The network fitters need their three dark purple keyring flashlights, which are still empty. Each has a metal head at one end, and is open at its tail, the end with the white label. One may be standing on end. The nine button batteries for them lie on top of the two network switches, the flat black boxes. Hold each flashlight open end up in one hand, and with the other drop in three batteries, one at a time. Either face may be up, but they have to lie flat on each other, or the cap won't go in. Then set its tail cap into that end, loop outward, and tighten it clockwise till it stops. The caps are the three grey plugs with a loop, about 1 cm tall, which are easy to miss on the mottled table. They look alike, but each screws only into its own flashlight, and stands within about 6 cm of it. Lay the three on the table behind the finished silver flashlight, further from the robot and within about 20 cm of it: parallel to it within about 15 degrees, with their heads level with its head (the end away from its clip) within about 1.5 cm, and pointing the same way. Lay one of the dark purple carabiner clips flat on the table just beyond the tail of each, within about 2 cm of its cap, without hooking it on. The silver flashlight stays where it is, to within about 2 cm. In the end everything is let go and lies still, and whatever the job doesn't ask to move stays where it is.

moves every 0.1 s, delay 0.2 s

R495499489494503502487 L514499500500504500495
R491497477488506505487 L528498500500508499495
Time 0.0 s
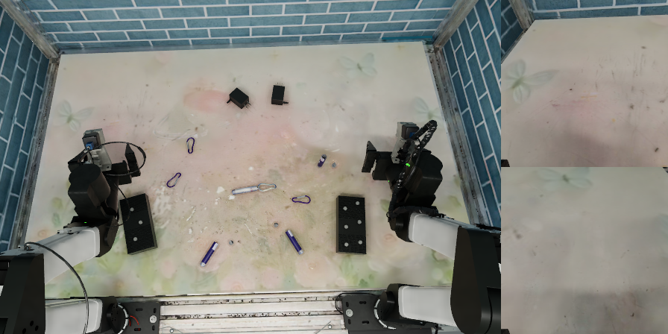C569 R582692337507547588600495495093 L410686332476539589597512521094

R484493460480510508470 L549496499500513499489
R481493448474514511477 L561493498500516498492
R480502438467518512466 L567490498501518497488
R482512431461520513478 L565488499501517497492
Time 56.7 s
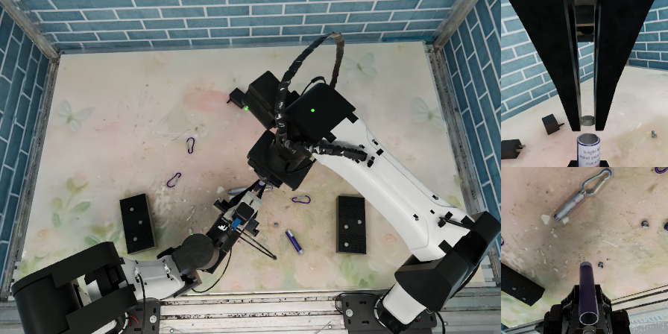C569 R504657303475597493581517444007 L503665304558495581580521444012

R499505499
R499503500
hold
hold
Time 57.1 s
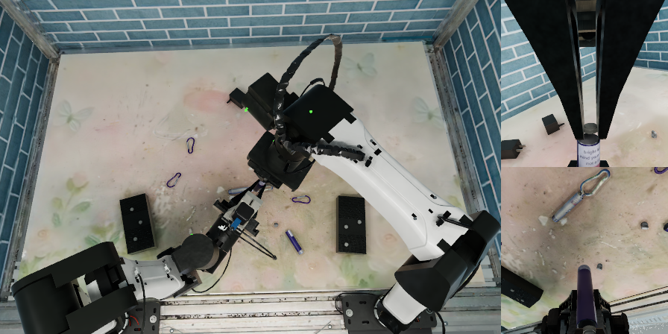C569 R504658303475597492581516444007 L503665304558495581580521444012

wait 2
R499500499
R498500498
R499500499
hold
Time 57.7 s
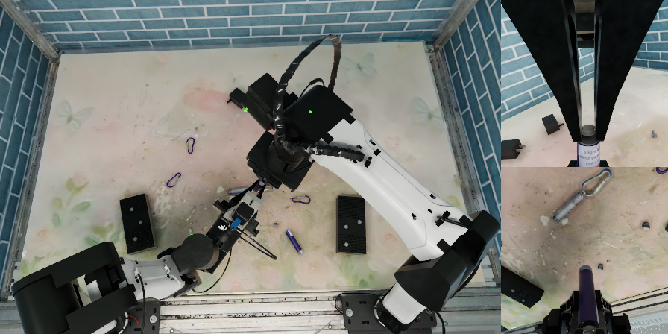C569 R504658303475597492581517444007 L503665304558495581580521444012

hold
hold
R500500500500500500514
R500500500500500500508
R500500500500500500505
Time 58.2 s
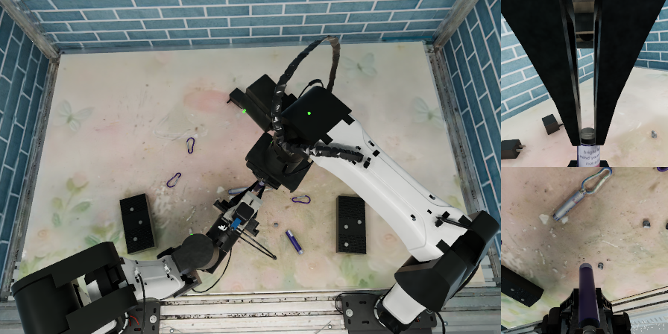C569 R504658302475597492581516444008 L503665304558495581580521444012

hold
hold
hold
hold
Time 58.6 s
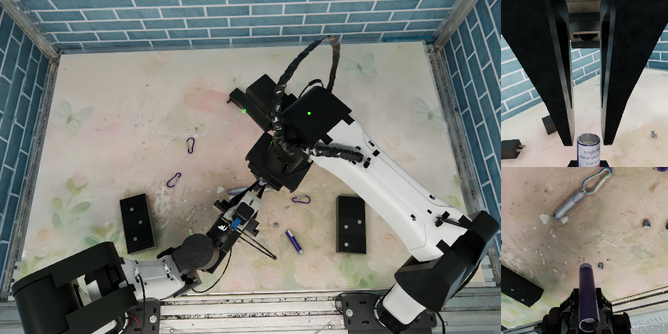C569 R504658302475597492581516444014 L503665304558495581580521444012

R507494503
R513489506500499499500
R532490515501495497500
R548494524502491495500
R561504529502488493507 L499504498499495502490
R564509528502485492507 L498507497499489504490
R561520526503482491507 L496513495498481507490
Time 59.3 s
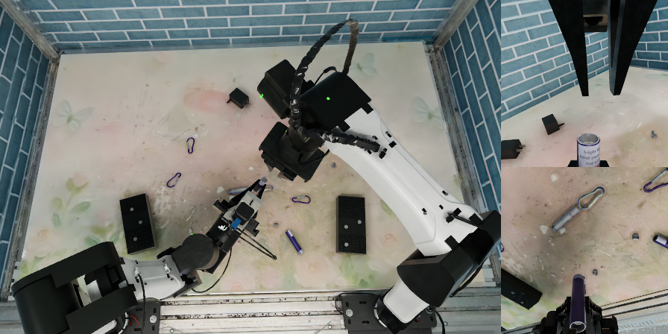C569 R512656308476597493582516446015 L503665304558495581580521444012

R558531525503480490500 L494518495498474510490
R550547521502480489500 L491525497497469514490
R543554521504480490500 L487531499496466516490
R536561522505481491500 L483529500496468516490
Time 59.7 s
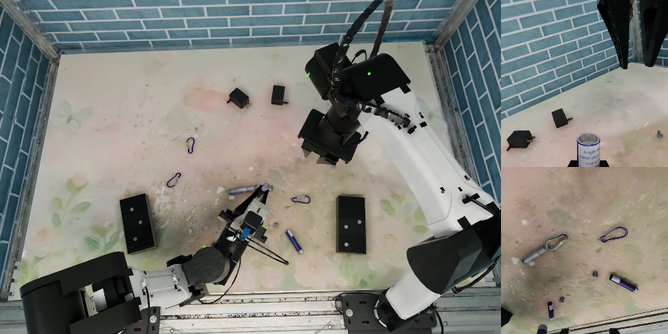C569 R531661316484598492589511456023 L504665301547496588586523455012

R532563524506482492500 L482527500497470515490
R530563526507483492500 L483522501497478513490
R530565526507484492500 L487519501498486511490
R527560524506486492500 L489515501498492509490
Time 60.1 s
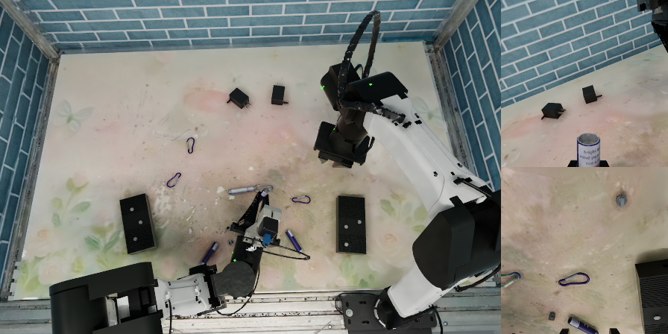C569 R542679319492599492595505470023 L503670299522502597593529478012

R524553522505487493500 L494513501498495507490
R516534518504491495500 L496513500498497507490
R511521513503494496500 L498512500499498506490
R508512507501496497500 L499510500499499504490
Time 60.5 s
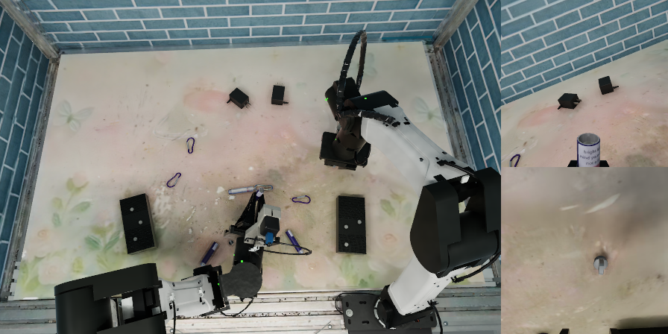C569 R548695324498600496598501482023 L500671300514504599593533486012

R507510502500498497500 L500507500499499503490
R508510499498498497500 L500503500
R508510498498499497500 L501500500
R507508499498499498500
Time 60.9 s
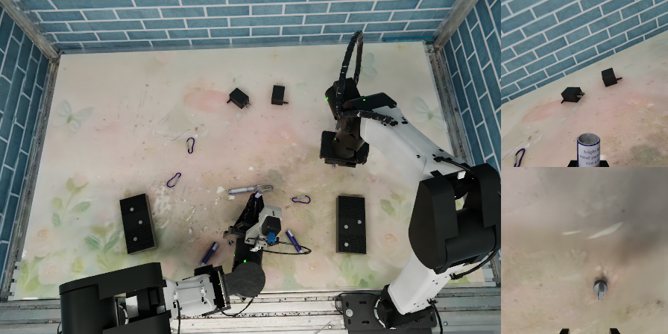C569 R549697327499600500599501485023 L500674300512505599592537487012

R505507498
R502504499
hold
hold
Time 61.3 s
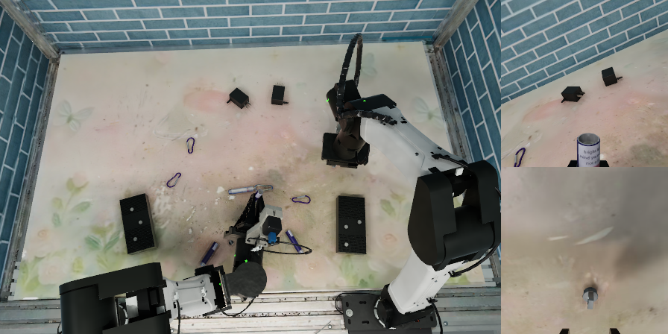C569 R551699326501600498599499486023 L500674300512506599592537487012

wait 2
R500503501499503500500
R500506503499506500500
R501508504500507500500
R501507506501509500500
R501504507502508500500
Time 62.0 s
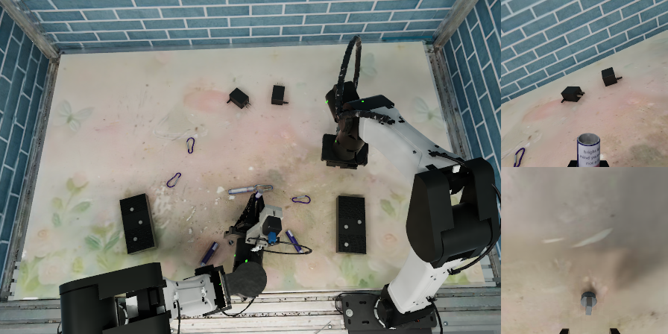C569 R551701326502600497599498485023 L500674300512506599592537487012

R500506504501506500500
R500508503501504500500
R500506502500503500500
R501504501
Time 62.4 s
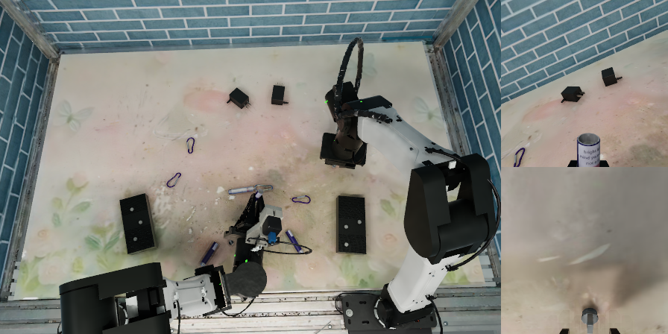C569 R551703328501600498598498480023 L500674300512506599592537487012

hold
hold
hold
hold
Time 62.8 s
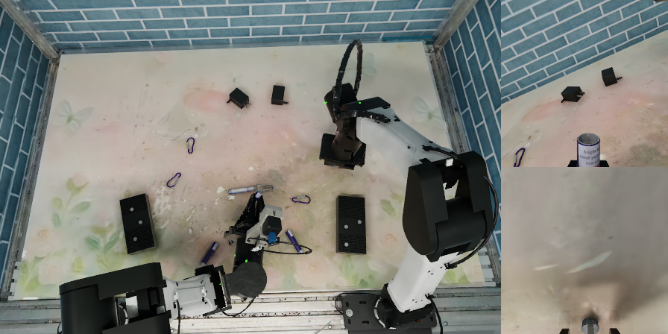C569 R551704328502600497598498480023 L500674300512506599592537487012

R500499501501502500477
R500499500501502500477
R500499500501501500491
hold
hold
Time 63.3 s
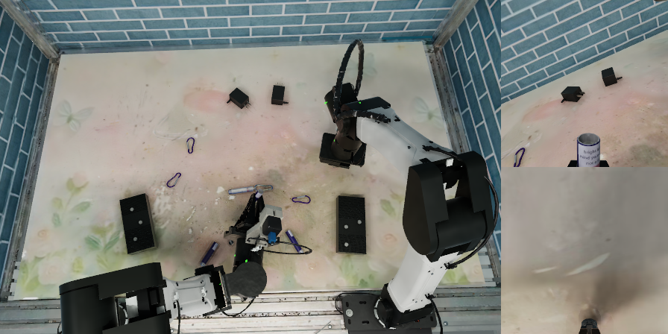C569 R551704328501600498598498478002 L500674300512506599592537487012

hold
R500491498
R499482498 L500500499
R494468497502486503498
R489454496505473506498
R482441497509460509498
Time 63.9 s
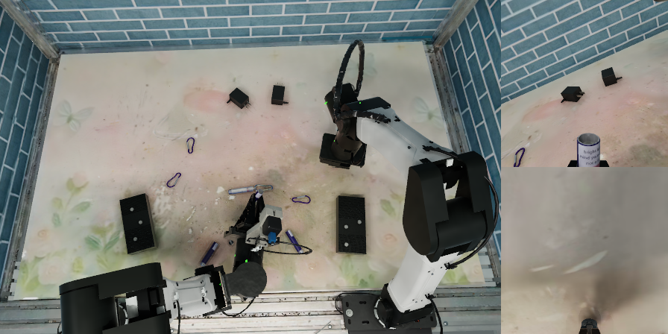C569 R551704327502600496598497478002 L500674300512506599592537487012

R477437497510452512498
R474439494509447513498
R471443490508444513498
R470445487508443513498
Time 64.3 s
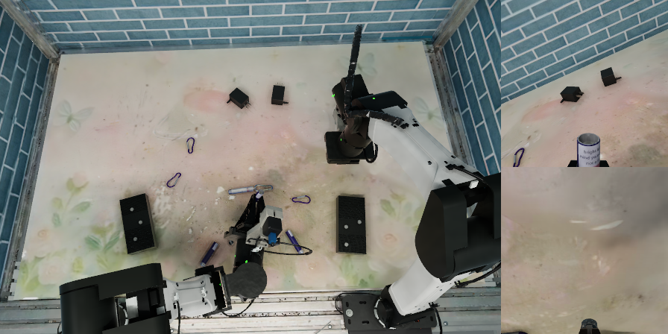C569 R550690326497600503600503509002 L500674300512506599592537486012

R469443486508442513498
R468444485509442513498
R466447483509442514498
R464453478508442514498
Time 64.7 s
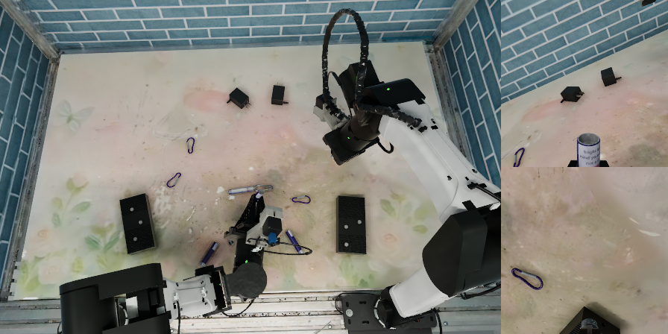C569 R544676325486599504582510556002 L500674300512506599592537487012

R463457475508442514498
R459463473508442515498
R456468471507442515498
R452477469507442515498
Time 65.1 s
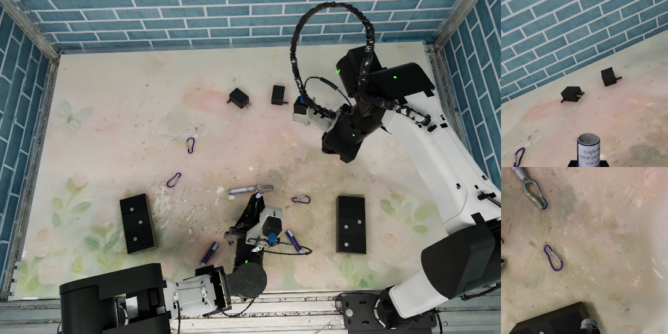C569 R536665322475597501541510590002 L500674300512506599592537487012

R449485468506442515498
R448493467505443514498
R448495468505444514498
R451499470505450514498
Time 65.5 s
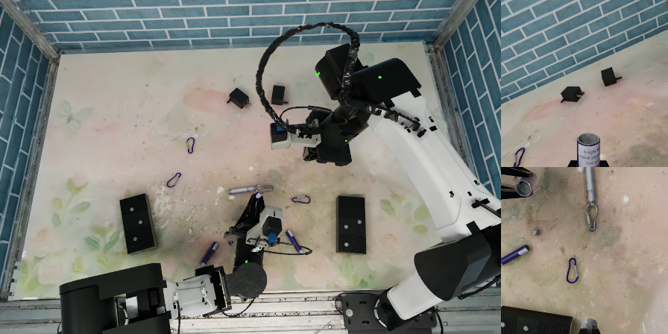C569 R524659314467594492487504599002 L500674300512506599592537487012

R455503471504455513498
R465508477502469511498
R473512483500481508498
R482509489499490507498
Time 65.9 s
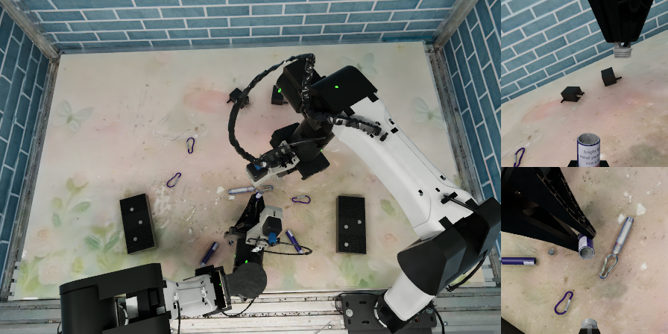C569 R511661306466592480443497582002 L500674300512506599592537487012

R487504493498494506498
R488498495498496506498
R489496494498497505498
R490496493497497505498
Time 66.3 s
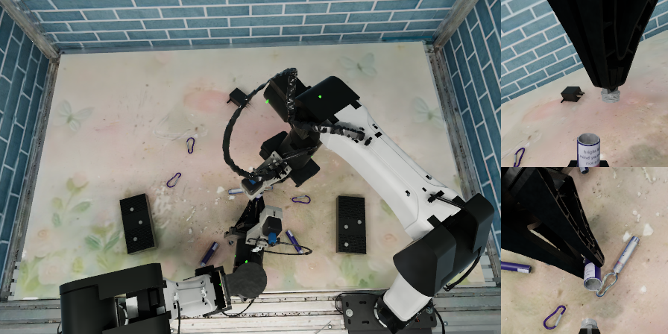C569 R508665304466592478436495576002 L500674300512505599592537487012

R491496492497497504498
R492496493497497504498
R494497495498498502498
R497498497
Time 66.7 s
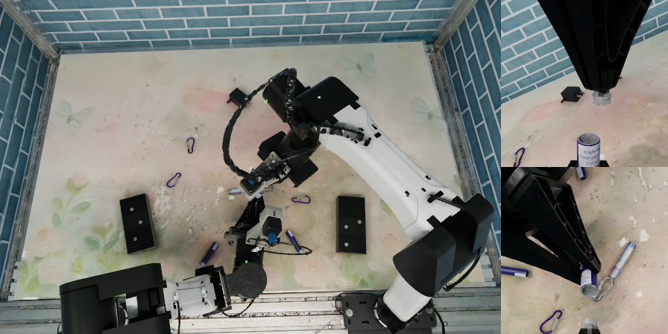C569 R506664304464591477435493576002 L500674300512505599592537487012

R499499499
hold
hold
hold
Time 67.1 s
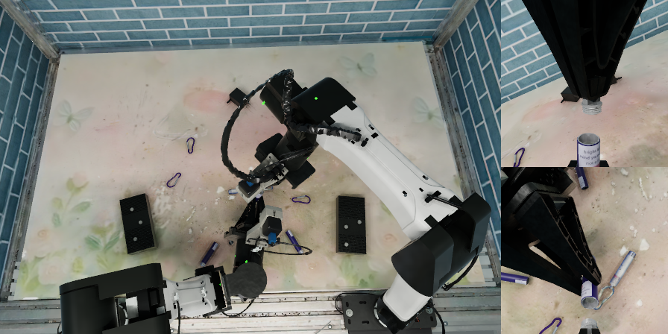C569 R505664303463590475434493575002 L500674300512505599592537487012

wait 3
R498504499
R495508497
R495508497
R495511497
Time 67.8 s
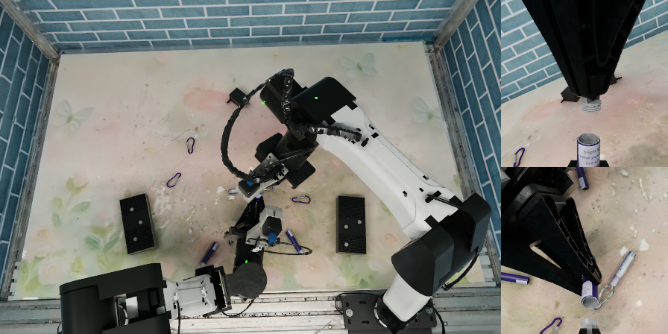C569 R505664302463590475434493574002 L500674300512505599592537487012

R496511498
R497512499
R496512497
R496511496
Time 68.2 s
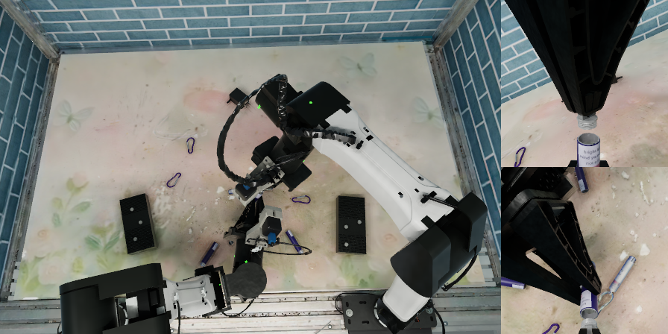C569 R503666302463590475433493574002 L500674300512506599592537487012

R497511497
R498509497 L502499500
R499507497 L502497501
R499505497 L503496501
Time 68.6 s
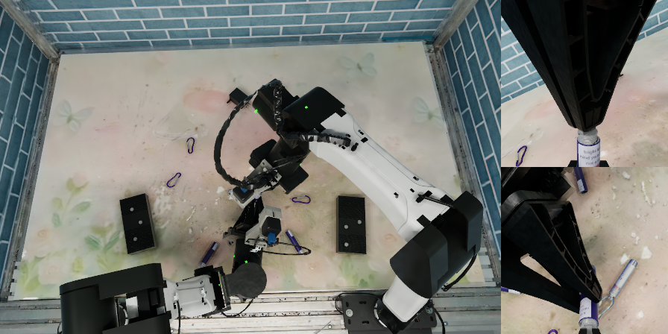C569 R502668301463590475433493574002 L499675300511506599591538487012

R499505497 L503495501501501497490
R499505497 L503495501
R499504497 L503495500501501497490
R499503497 L503494500501501497490
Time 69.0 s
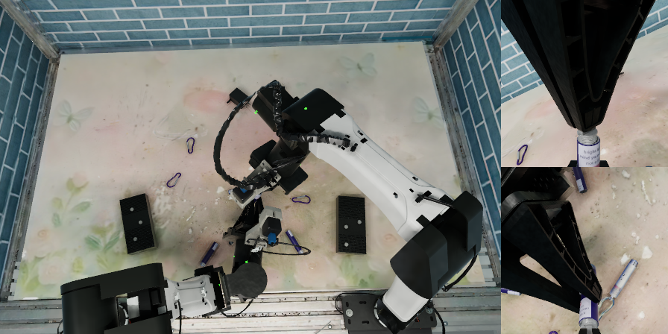C569 R502669301463590475434493574002 L499676300511506599591539487012

R499503497 L502494500501501497490
R499503497496510497498 L502494501501500497490
R499504497492520494498 L502494500
R499505497488528492498 L502495500
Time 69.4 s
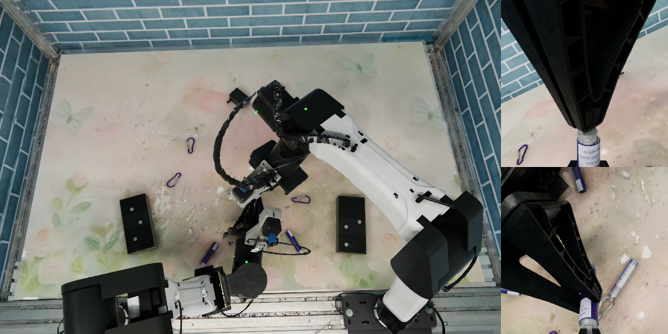C569 R502669301463590475434493575002 L499676300511506599591539487012

R499505497486532491498 L502496500
R499506497485534490498 L502497500
R499506497484535490498 L502497501
R499506497484535489498 L502497501
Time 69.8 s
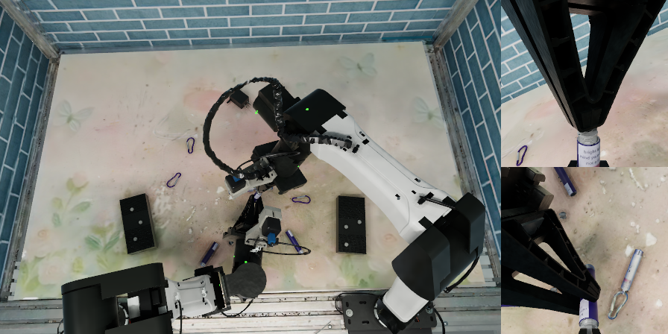C569 R502668301463590476455505589002 L499675300511506599592538487012

R499506497484536489498 L502497500
R500506497484536489498 L502497500
R500506497484536489498 L502498500
R500506497484536489498 L502498500
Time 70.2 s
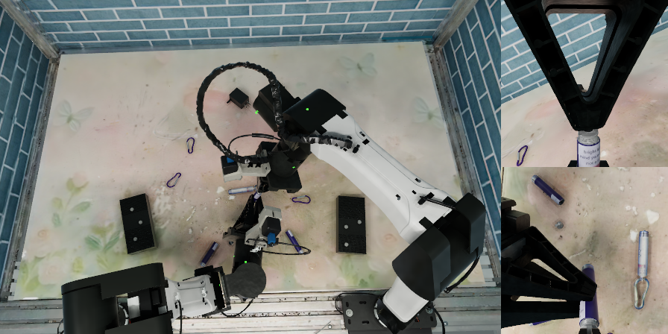C569 R502668301463590476488521597002 L499675300511506599592538488012

R500506497484536489498
R500506497484536489498
R500506497484535489498
R500506497484535489498
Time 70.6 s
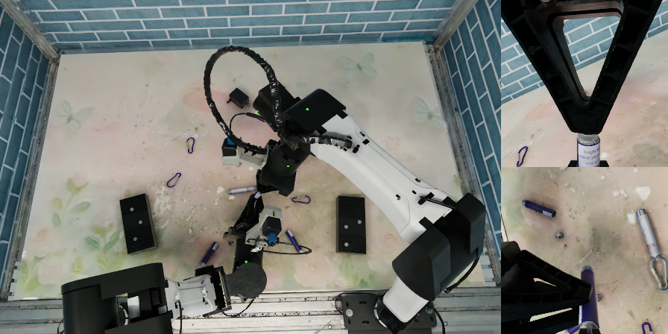C569 R503668301464590476524534591002 L499674300511505599592538488012

R500506497484535489498
R500506497484536489498
R499507497484536489498
R500507497483536489498
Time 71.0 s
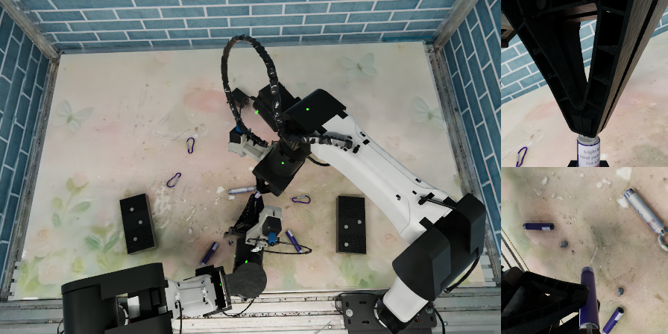C569 R503668301464590475555542572002 L500674300511505599592537488012

R500507496483536489498
R500507496483536489498
R500507496483536489498
R500507496483536489498
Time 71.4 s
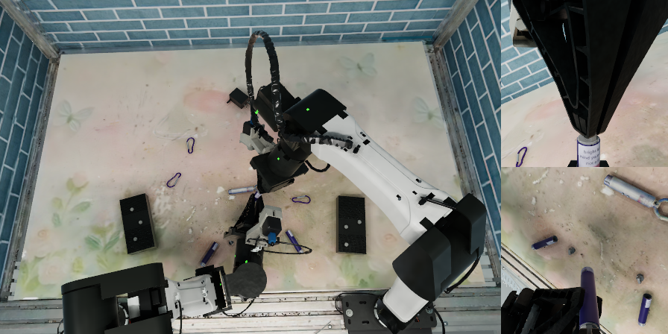C569 R503668301464590475580544542002 L500674300511505599592537488012

R500507496483536489498
R500507496483536489498
R500507496483536489498
R499507496483536489498
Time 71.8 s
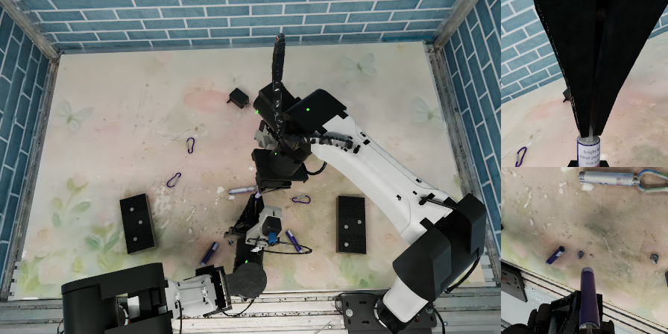C569 R503668300464590475592539506002 L500674300511505599592537488012

R500500500500500500498
R500500500500500500498
R500500500501497501498
hold
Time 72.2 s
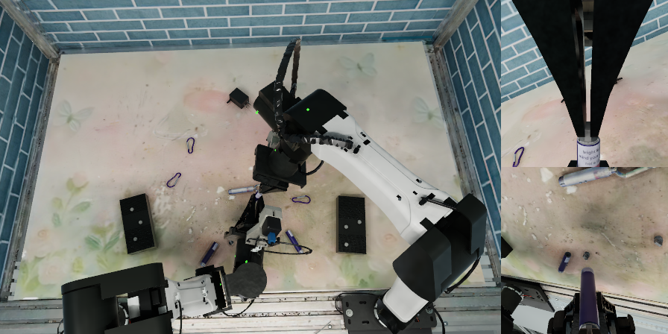C569 R503668300464590475593533485002 L500674300512505599593536487012

hold
R499498501
R499497501
R499497501501499501519
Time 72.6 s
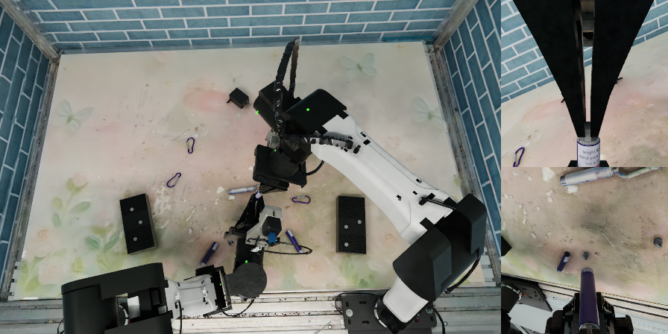C569 R503668300464590475593533486002 L500674300512505599592536487012

R499498501501499501519 L498502500
R498499501501500501514 L497504500
L495507500499500504490
R499499502 L494511499499499505490
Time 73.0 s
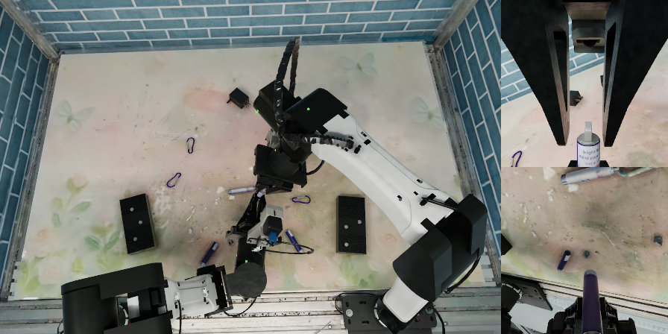C569 R503667300464590474593533486020 L501672300512504599593533487012

R499499502 L494511500499499506490
R503492504 L494511500499499505490
R507484506 L495510500499500505490
R525482503502503497500 L497508500499500504490
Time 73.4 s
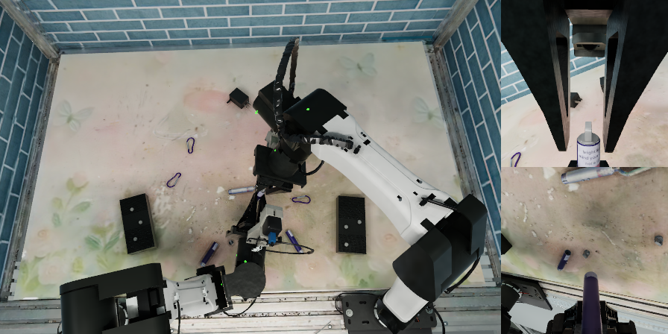C569 R503667300464590474593533486020 L501672300513503599593533487012

R543485499502506494500 L498506500499500503490
R563493491503510490500 L499507504494503505490
R574494486505512487500 L499509508490507507490
R575500484507512486500 L498511513483513510490
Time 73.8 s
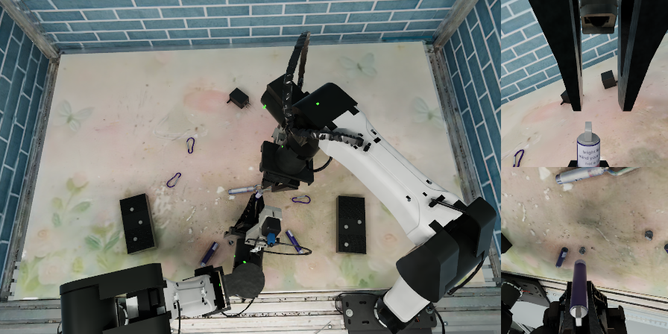C569 R508665300465590475593531482020 L500674300513505599592537486012

R574507486508513484500 L496514517478516512490
R571522487507513483500 L497521516474520515490
R567531490508514482500 L499528514471522518490
R559542494508514483500 L503528511469524518490
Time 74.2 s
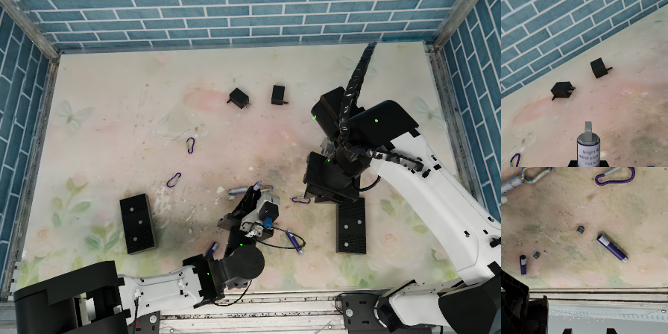C569 R530665294473595482593521470020 L498674305522520596586542472012

R553547498510514483500 L506524510469524517490
R548551502510514483500 L505521508470525516490
R546552505511514484500 L504519507470526516490
R540545509511513486500 L502518506470526516490
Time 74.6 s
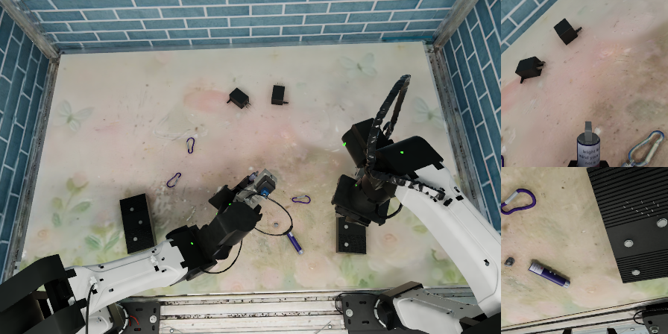C569 R547679288486598486591508459020 L496682312531551580571543445012

R536538510512512487500 L502519506470526517490
R524521514511508490500 L500524503470526518490
R516509514510505493500 L498525501469526518490
R511500514508504495500 L496522500469526517490
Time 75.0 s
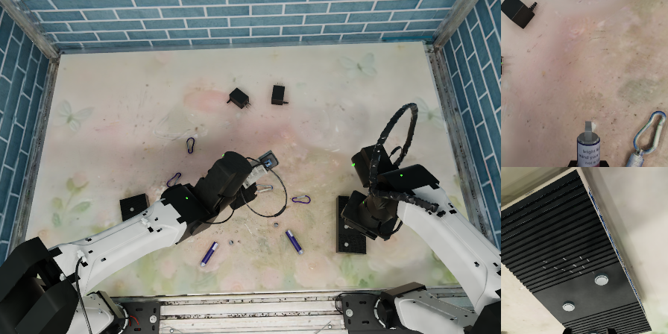C569 R557694285496599491586499449020 L495685319536575555552533421012

R510499509506503495500 L494519499469525517490
R510499505504503495500 L492521496473522515490
R510499503503503496500 L490525494475520513490
R508499502502502497500 L490530488482514509490
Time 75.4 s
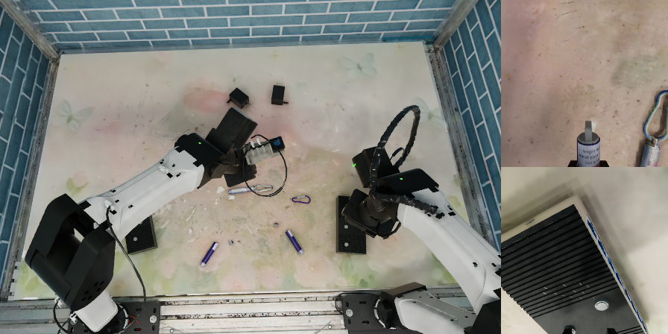C569 R558696288497600496585500448020 L495691325531591526529516406012

R506500501501502498500 L492532488488509505490
R503500500 L495526488493505503490
L498522492496502501490
L500518497
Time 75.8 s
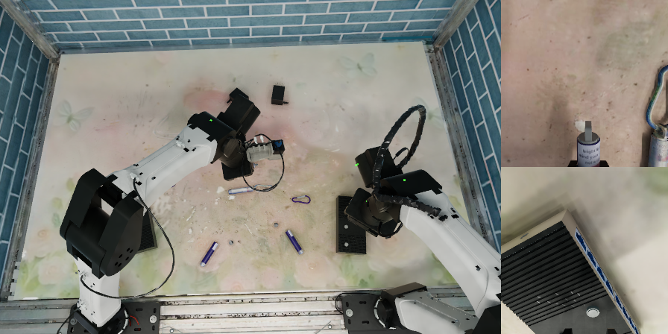C569 R560695289500600499584499446020 L493699324525597507516503401012

L501515498
L502511499
L502508499
L502507499
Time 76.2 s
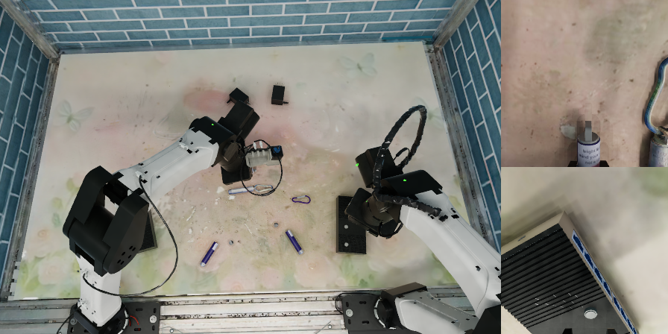C569 R561695289501600499584499445020 L492703323524597505515502401012

L502506498
L501506498
L501506498
L501505498
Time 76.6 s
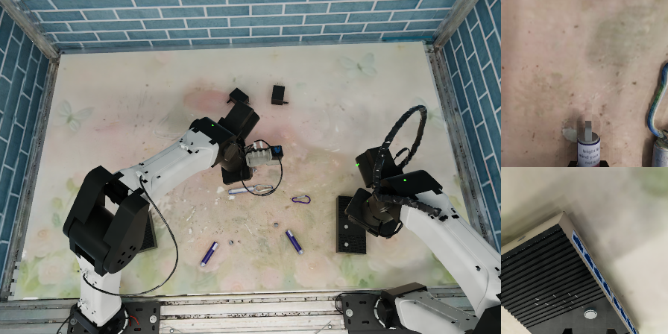C569 R561695289501600499584499445020 L493704323524597506515502401012

L501503499
hold
hold
hold
